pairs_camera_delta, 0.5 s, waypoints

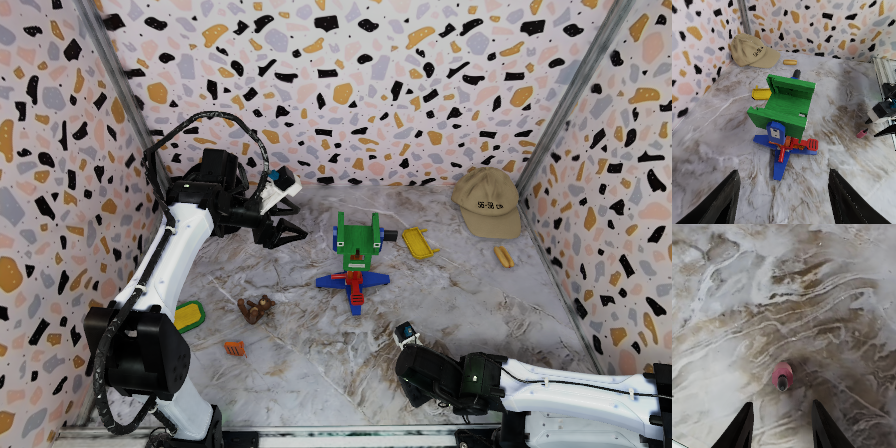R 161 326 799, -24 25 94, 88 -35 32, 40. L -79 -5 756, 83 15 53, 28 71 -65, 65. Camera 867, 3 -65 -76

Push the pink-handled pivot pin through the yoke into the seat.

R: position x=-11 y=+1 z=+31 rotation rx=+0.6 ry=+1.0 rz=+3.4 grip=-1 | L: grip=+1
